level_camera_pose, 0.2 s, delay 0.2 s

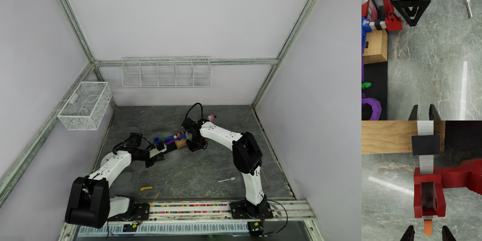R 92 800 431, -2 100 2, 92 1 39, 31. L -98 754 354, 74 64 20, 26 -1 -96, 13. Camera 871, 1 77 64, 100 -1 0
R523700358498600502592501539031 L476688339574564520526499404013

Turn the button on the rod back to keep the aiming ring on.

R523700358498600502592501539030 L476688339574564519526499403013
